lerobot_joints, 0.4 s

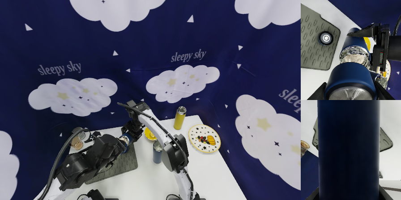R joints 37 122 121 -83 -26 69, 296 92 185, -19 42 -89, -53 -81 -27, 65. L joints -41 51 67 -66 -15 -77, 200 116 273, 65 -20 -74, 45 -68 58, 65. Camera -59 -38 865, 70 0 -72, 0 -100 0
{"right_j1.pos": 37.1, "right_j2.pos": 121.9, "right_j3.pos": 121.4, "right_j4.pos": -83.5, "right_j5.pos": -26.3, "right_j6.pos": 68.8, "right_grip.pos": 70, "left_j1.pos": -40.8, "left_j2.pos": 51.4, "left_j3.pos": 66.7, "left_j4.pos": -65.7, "left_j5.pos": -15.4, "left_j6.pos": -76.8, "left_grip.pos": 70}

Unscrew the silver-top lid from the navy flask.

{"right_j1.pos": 37.3, "right_j2.pos": 121.8, "right_j3.pos": 121.1, "right_j4.pos": -83.5, "right_j5.pos": -26.2, "right_j6.pos": 69.0, "right_grip.pos": 26, "left_j1.pos": -41.6, "left_j2.pos": 50.8, "left_j3.pos": 68.7, "left_j4.pos": -66.3, "left_j5.pos": -16.7, "left_j6.pos": -78.1, "left_grip.pos": 26}
